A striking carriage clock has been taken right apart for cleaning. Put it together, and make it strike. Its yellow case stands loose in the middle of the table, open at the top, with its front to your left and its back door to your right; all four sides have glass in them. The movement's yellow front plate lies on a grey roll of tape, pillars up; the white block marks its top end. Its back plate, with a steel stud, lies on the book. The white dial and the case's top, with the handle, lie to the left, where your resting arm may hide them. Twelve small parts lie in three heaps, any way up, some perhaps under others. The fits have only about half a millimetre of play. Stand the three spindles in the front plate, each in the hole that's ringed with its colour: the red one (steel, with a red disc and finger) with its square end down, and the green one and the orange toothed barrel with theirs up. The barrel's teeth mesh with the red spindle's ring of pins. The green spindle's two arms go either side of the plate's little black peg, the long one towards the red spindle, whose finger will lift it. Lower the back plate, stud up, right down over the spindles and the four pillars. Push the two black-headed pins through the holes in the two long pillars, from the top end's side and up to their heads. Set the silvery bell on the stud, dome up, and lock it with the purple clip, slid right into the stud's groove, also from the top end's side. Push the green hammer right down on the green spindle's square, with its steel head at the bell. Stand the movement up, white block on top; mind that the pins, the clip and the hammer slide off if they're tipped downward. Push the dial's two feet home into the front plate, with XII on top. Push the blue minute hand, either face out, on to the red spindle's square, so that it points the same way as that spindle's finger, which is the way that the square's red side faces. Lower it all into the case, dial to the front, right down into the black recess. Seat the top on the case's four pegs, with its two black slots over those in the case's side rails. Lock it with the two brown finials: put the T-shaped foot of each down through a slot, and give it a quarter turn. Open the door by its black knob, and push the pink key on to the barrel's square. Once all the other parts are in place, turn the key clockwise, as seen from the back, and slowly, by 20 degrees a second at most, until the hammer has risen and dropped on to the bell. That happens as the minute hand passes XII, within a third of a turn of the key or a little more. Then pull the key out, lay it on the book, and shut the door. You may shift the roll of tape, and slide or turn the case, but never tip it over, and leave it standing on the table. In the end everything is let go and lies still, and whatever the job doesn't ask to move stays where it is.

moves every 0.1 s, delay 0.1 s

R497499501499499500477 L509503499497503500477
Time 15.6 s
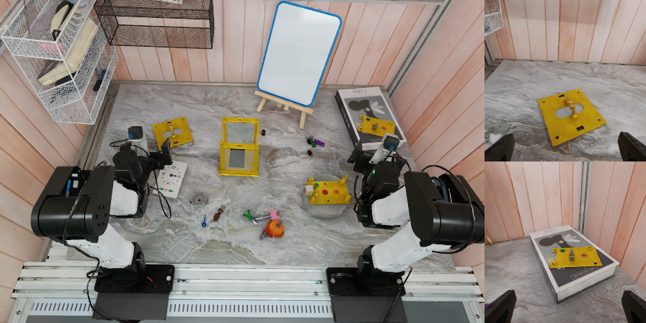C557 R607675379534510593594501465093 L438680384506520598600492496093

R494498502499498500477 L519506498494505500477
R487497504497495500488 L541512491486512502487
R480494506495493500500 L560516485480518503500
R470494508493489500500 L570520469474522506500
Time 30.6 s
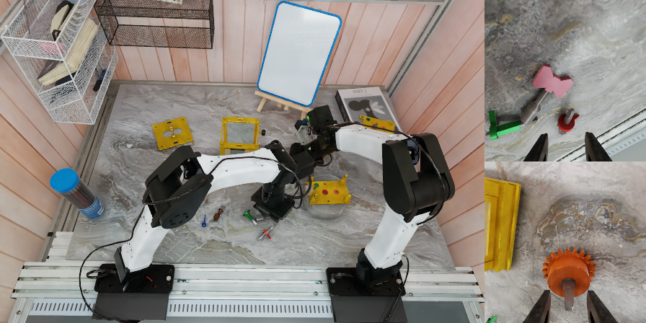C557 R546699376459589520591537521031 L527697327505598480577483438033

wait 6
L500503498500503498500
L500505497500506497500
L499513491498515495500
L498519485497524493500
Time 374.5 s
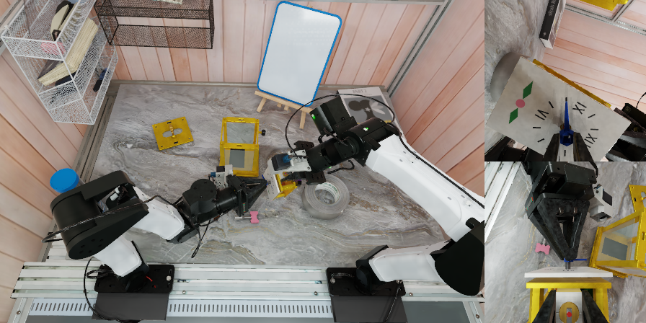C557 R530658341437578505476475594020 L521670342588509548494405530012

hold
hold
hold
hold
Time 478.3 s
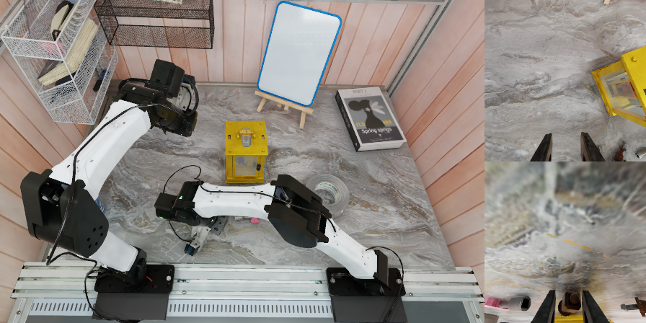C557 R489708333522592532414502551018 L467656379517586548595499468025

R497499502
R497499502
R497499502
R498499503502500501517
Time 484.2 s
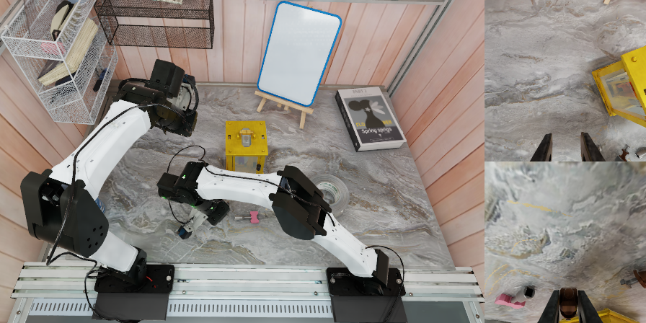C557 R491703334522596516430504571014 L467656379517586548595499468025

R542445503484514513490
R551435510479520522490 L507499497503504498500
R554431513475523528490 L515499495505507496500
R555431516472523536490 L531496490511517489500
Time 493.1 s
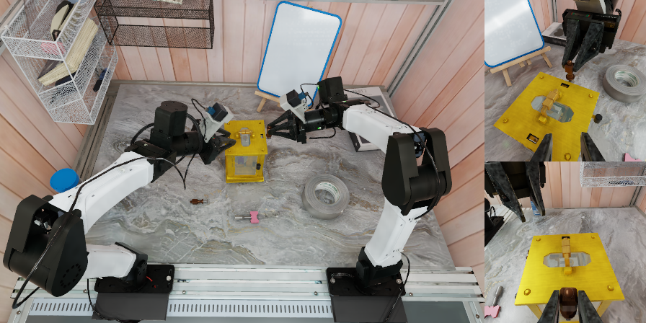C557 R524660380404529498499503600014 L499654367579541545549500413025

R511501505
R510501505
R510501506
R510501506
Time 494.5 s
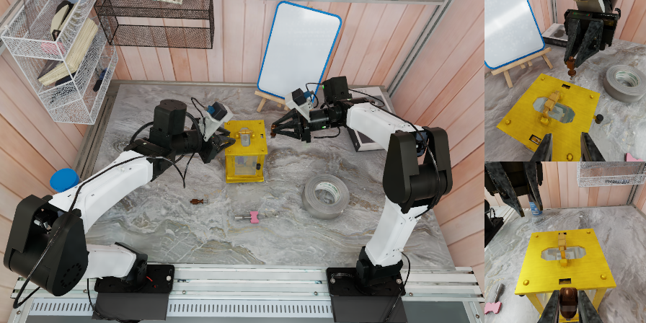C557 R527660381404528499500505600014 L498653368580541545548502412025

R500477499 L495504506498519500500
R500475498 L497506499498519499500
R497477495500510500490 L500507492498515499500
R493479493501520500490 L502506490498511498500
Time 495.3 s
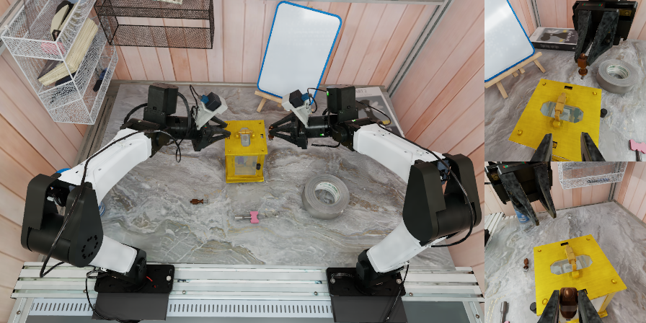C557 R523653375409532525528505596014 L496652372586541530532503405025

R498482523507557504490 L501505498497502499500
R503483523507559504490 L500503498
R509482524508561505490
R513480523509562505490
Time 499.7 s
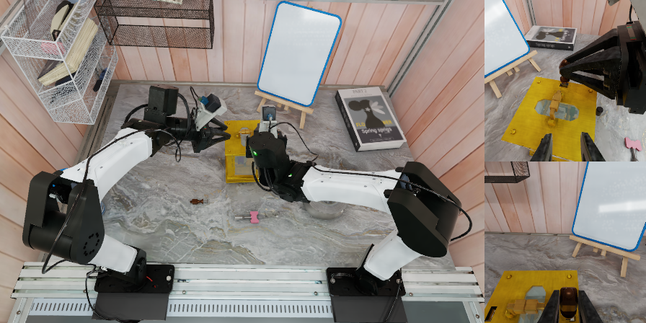C557 R519655380495523597600501505014 L496653371587541527530501405025

R500502501
hold
hold
hold
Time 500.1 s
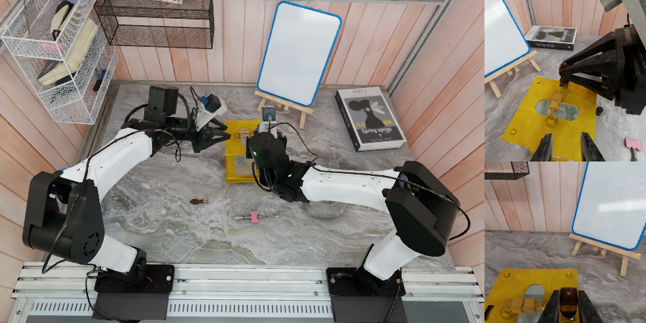C557 R519656380495524597600500506014 L496653371587541527530501405025

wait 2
R502499501
R503499502
R503499502
R502499501
hold
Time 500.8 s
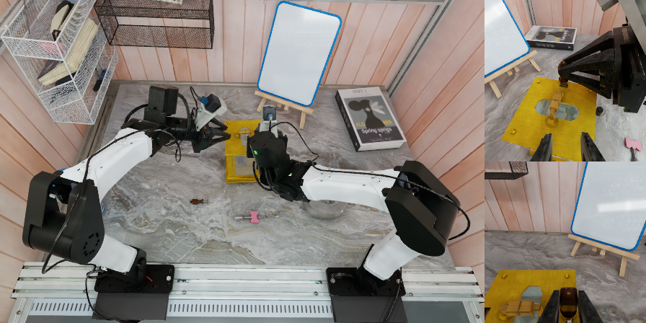C557 R520656381495524597600500505014 L496653371587541527530501405025

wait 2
R500500499
R500501499
R501502500
R500504500
R500505500
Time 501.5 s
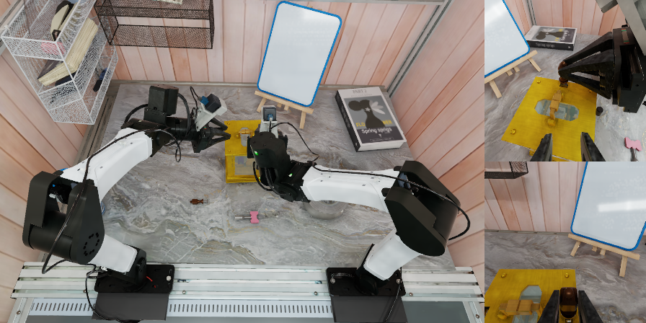C557 R520657381495524597600500506014 L496653371587541527530501405025

R500506500
R500506500
R500506500
R500504501
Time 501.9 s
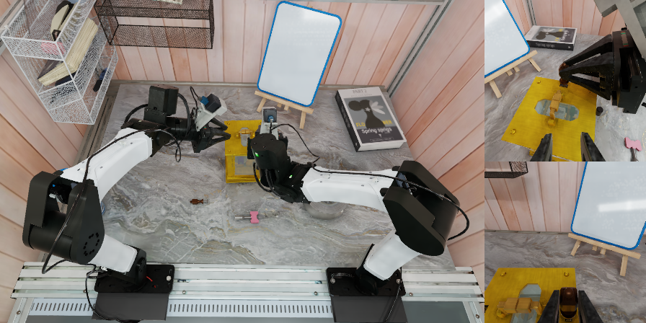C557 R520657381495523597600500506014 L496653371587541527530501405025

R499504500
R499504500
R500503500
R500503500
R500503500
R500502500
hold
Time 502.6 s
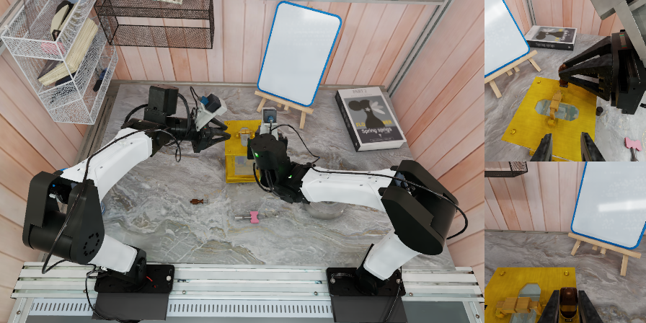C557 R520658381495524597600500506014 L496653371587541527530501405025

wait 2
R500501500
R500502500
R500505500
R500508500
R500507500
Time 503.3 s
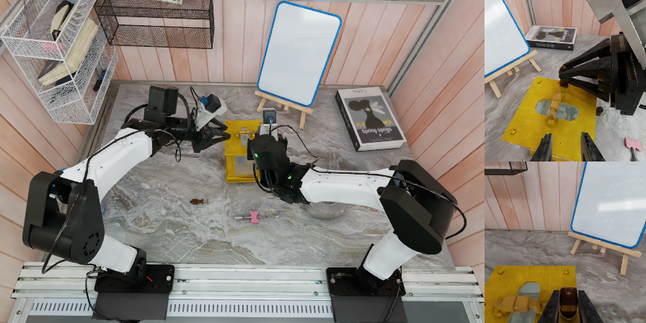C557 R520659381495524597600500505014 L496653371587541527530501405025

R500506500
R499504500
R499502500
R499502500
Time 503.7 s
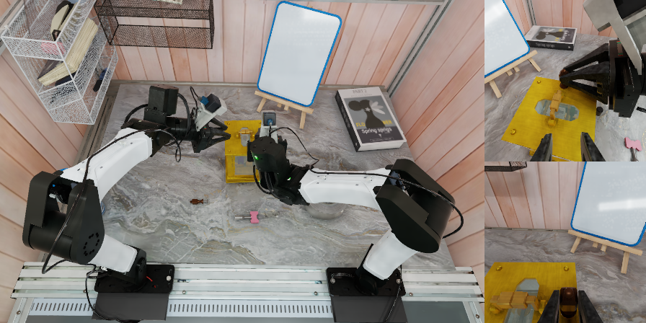C557 R520661381495524597600500506014 L496653371587541527530501405025

R500502500
R500502500
R500502500
R500502500
R500502500
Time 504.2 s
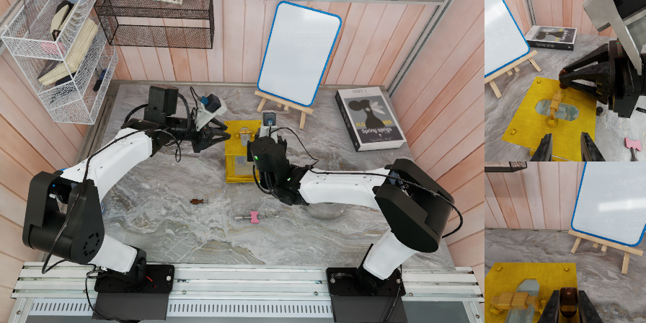C557 R520661381495524597600500506014 L496653371587541527530501405025

R500502500
R500502500
R500502500
R500502499
R500502499
R500502500
R497501499499495499490 L490492500
R494500499500491499490 L480485500
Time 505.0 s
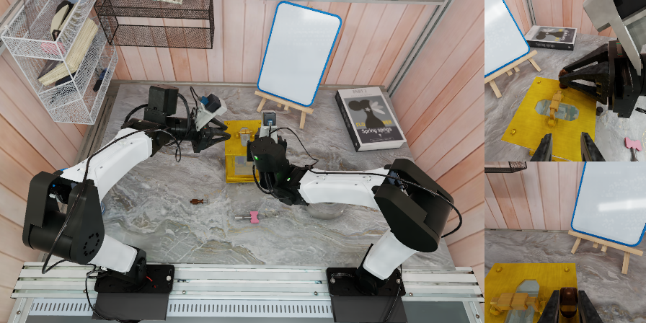C557 R520661381495523597600500505014 L496653371587541528530501405025

R492499498500483499490 L472478499
R490498496500475499490 L472469495502503499500
R490498494500468498490 L484472491502505498500
R489498492500465497490 L495481488501506498500
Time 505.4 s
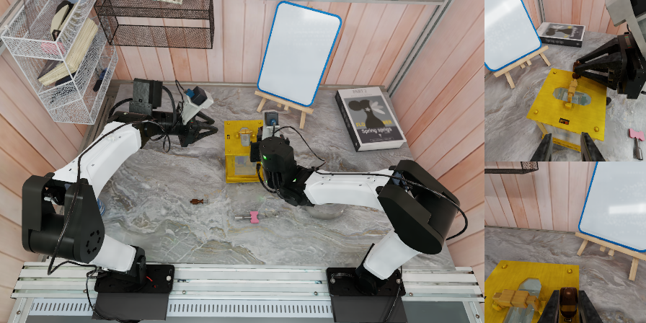C557 R520661382483522596598501518014 L486650374585542532534501406025

R490499491500464497490 L503489488500506498500
R490499489500464497490 L504491490500505498500
R491500488500464497490 L504490493501504498500
R492500487500465497490 L504489494501503498500
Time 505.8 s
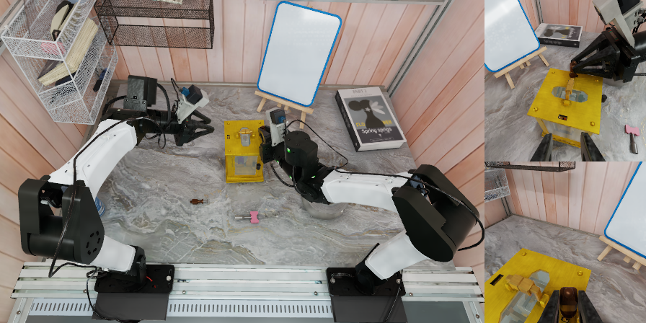C557 R520661382454522586588500547014 L485648373586542529532500405025

R493501486501465497490 L503490495501503498500
R494501485501465497490 L502491496
R495502485500465498490 L502495498
R496502486500465498490 L501498499
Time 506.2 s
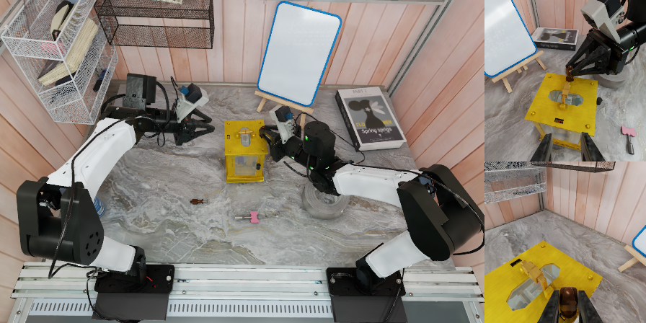C557 R520661381430522568570498572014 L486646372587541527530501405025

R497503489499466497490
R498504489499466497490
R499505489498467497490
R501505488498468497490
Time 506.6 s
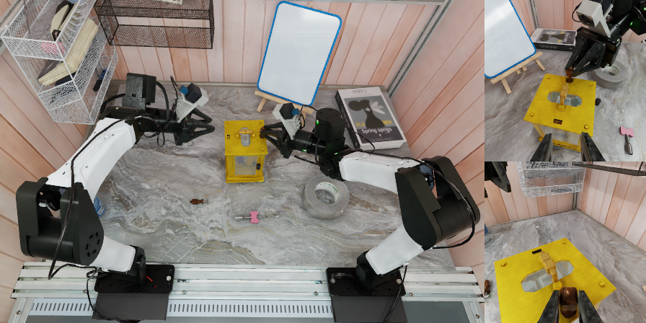C557 R520661380411522540540497592014 L486646371587540527529500404025

R502506488497468498490
R503507488497469498490
R504506490496472498490
R505505492496475498490
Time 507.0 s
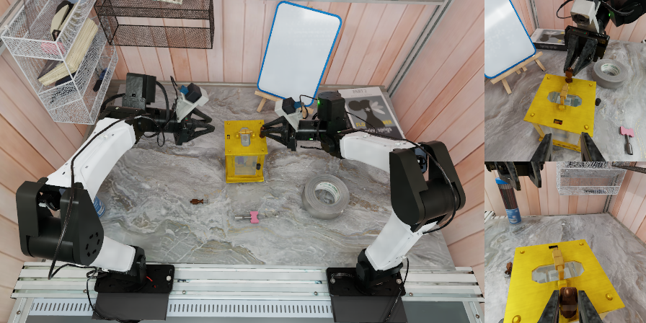C557 R519660380404523515515496599014 L486645371587540527529501404025

R504503495497482499490
R504502498498488499490
R504502498499494499490
R504502498498497498490
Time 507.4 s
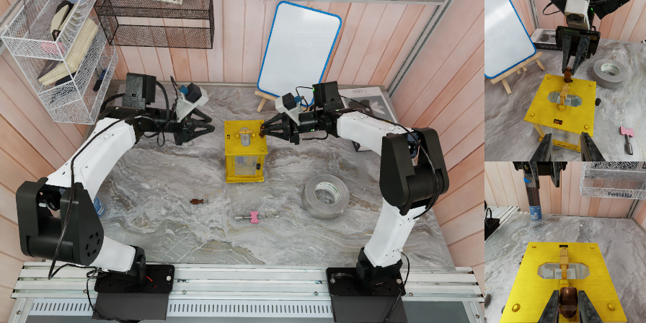C557 R519660381403523498496495600014 L486645371587540527529501404025

R504502499
R504502500
R504502500497500499490
R504502500497501499490
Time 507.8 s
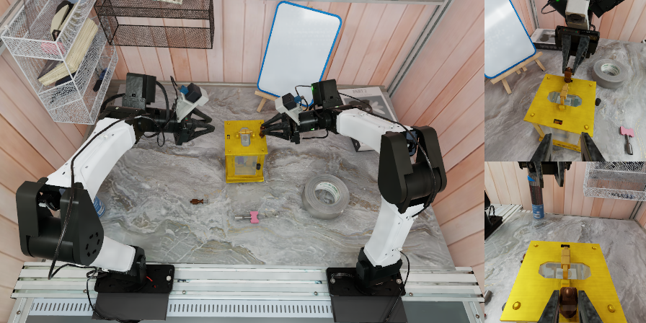C557 R519660380403524496494494600014 L486645371587540527529501404025

R503502500497501499490
R503502500497501499490
R503502500497501499490
R503502500
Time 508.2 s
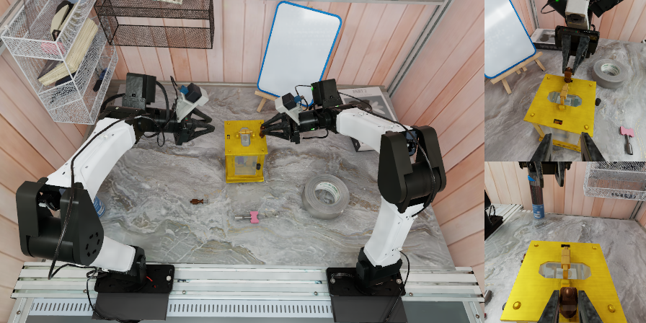C557 R519660380403524495494494600014 L486645371587540527529501404025

R503502500
R503502500
R503502500
R500501499
R498500498498500499490
R498500498498500499514
R498500498
R498500498
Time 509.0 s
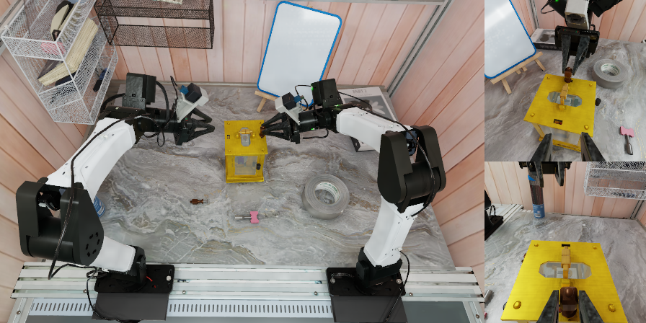C557 R520661380403525495494497600021 L486645371587540527529501404025

R495496499502499501489
R493493499504499502488
R493492499505498502493
R494492500504499502500
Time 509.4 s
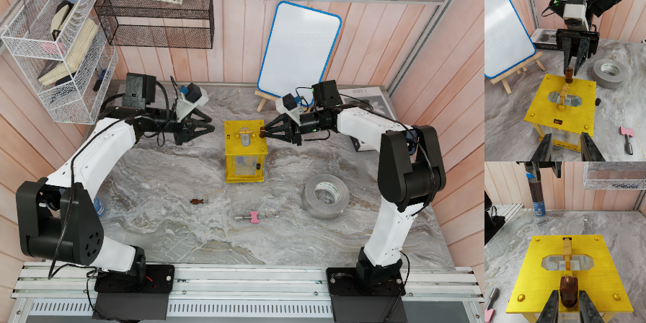C557 R521662380404526496496500600015 L486645371587540527529501404025

R495493500504499502500
R496494499503499502500
R497495498502499501522
R498497497501499501522
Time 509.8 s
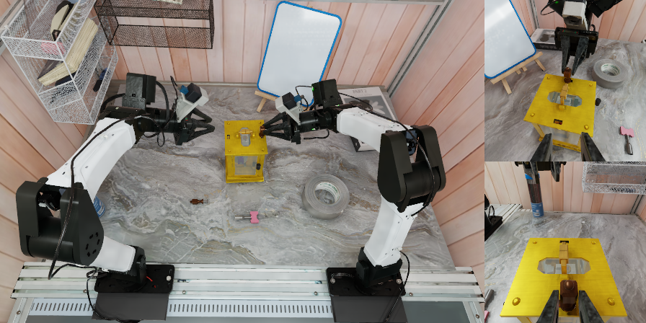C557 R520662381403525496495498600020 L486645371587540527529501404025

R499497497500499501512
R500497498
R500497498
R500497498
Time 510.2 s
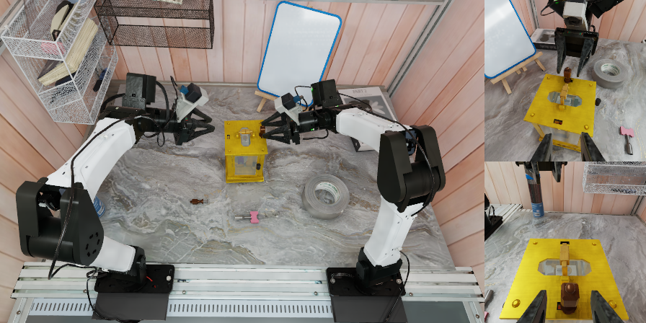C557 R520662381403525496495497600037 L486645371587540527529501404025

R500497498
R500497498
R500497498
R500497498
R500497498
R500498499
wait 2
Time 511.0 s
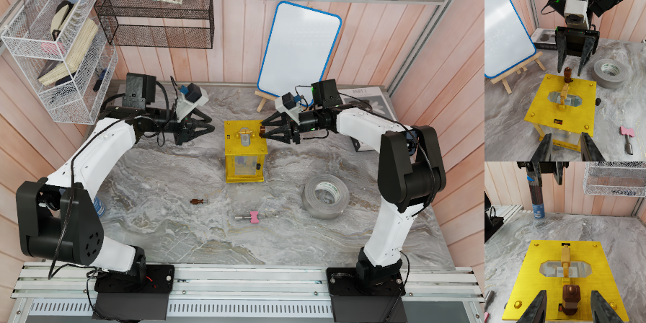C557 R520661380403524495495497600037 L486645371587540527529501404025

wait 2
R500500499500500499491
R500500499500500499491
R500500499500500500486
R500500500501500500491
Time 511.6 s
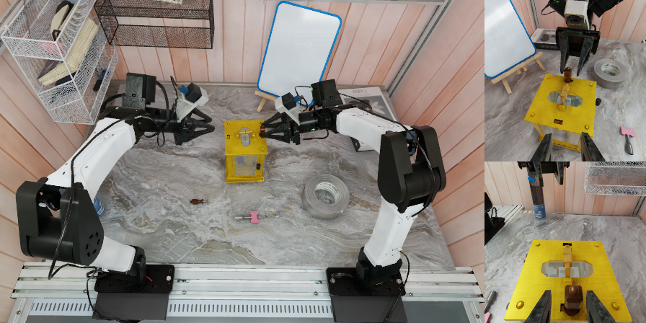C557 R520661380403525495494498600026 L486645371587540527529501404025

R501500501501500500495
hold
hold
hold
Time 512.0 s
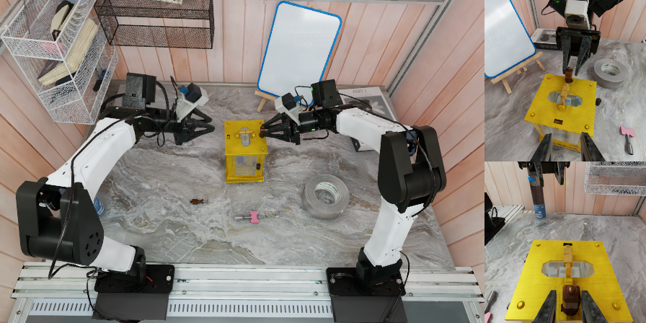C557 R520661380403525495494498600020 L486646372587540527529501404025

R500500501501500500495
R500500501501501500495
hold
hold
hold
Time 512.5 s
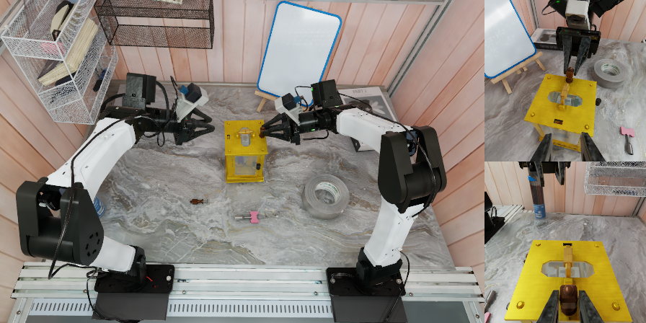C557 R520661380403525495494497600015 L486646372587540527529501404025

hold
hold
hold
hold
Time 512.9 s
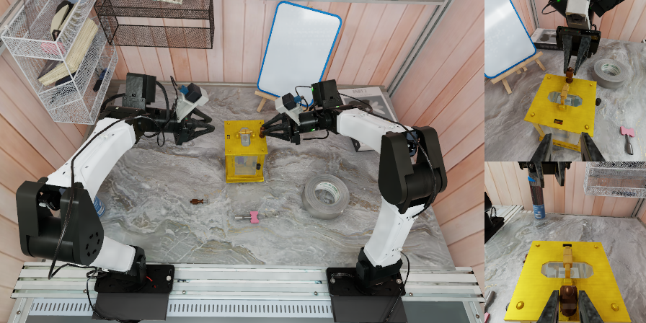C557 R520661380403524495494497600015 L486646372587540527529501404025

hold
hold
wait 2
R500501500500500499505
R500500500500500500505
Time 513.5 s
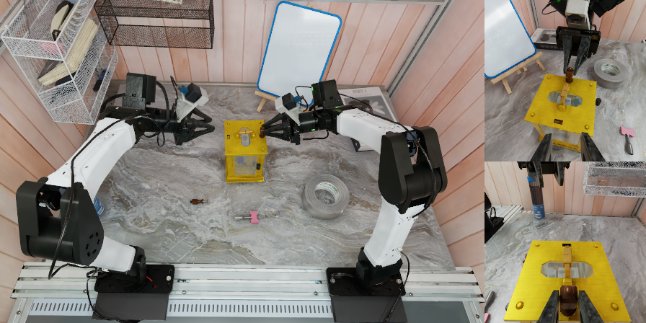C557 R520661380403524496495497600016 L486646372587540527529501404025

hold
hold
hold
hold
R500500500500499500518
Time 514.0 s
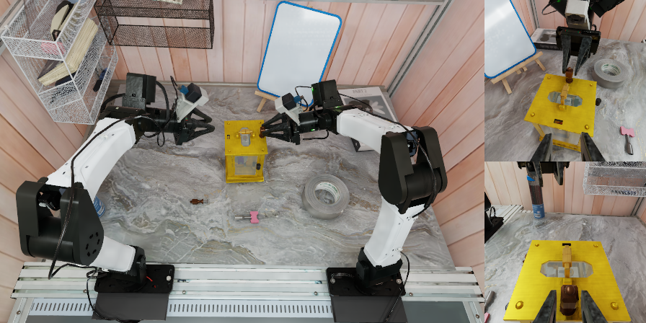C557 R520661380403525496495497600019 L486646372587540527529501404025

R500500500500499500518
R500500500500500500509
hold
hold
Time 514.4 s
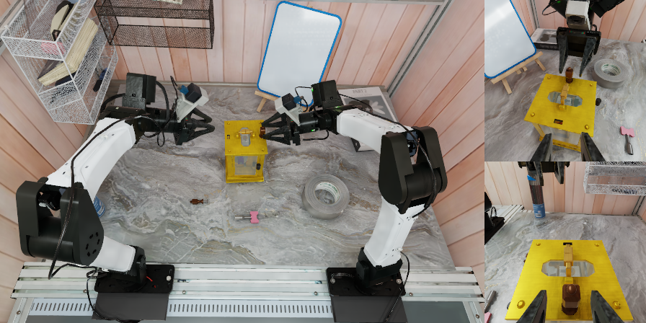C557 R520661380403525496495498600037 L486646372587540527529501404025

hold
hold
hold
hold
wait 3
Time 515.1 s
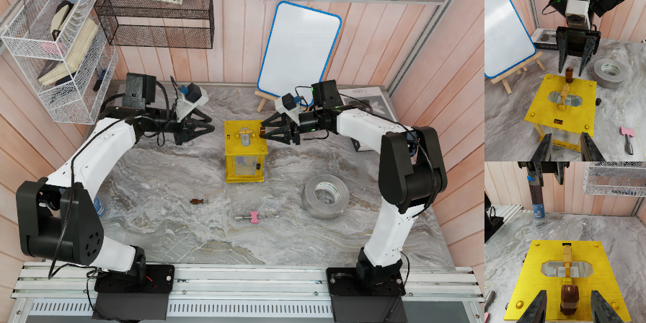C557 R520661380403525496495497600037 L486646372587540527529501404025

R505499501 L497504499495496500513
R509498502 L495507498489493499513
R517496503 L491517492474485498508
R523493503 L488527486460478496500
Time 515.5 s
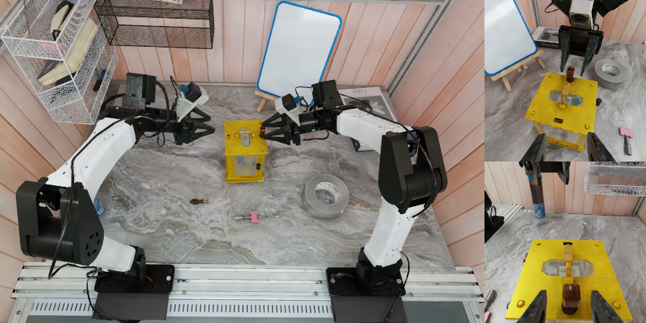C557 R521661380403525496495497600037 L485646372586542528534494406037

R522494502 L484538478445469494500
R517496498 L481543474437463493500
R509499495497498501500 L479545473433457494500
R505500495497498501500 L478546473432454494500
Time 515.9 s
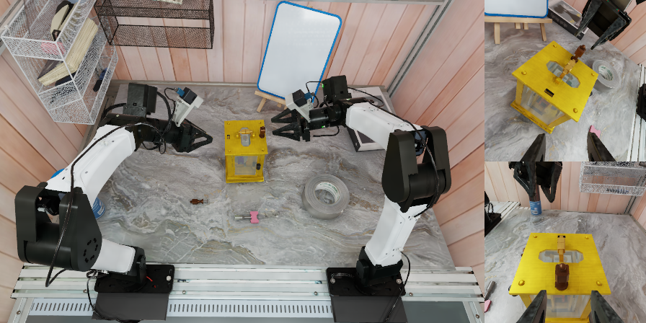C557 R527659382404527498497495600037 L481657367579554528557449436037

R502500496497498502500 L478547471433451495500
R501499497498498502500 L478548469433449497500
R501499498498499502500 L478547468435446498500
R501499499498499502500 L478547468437444500500
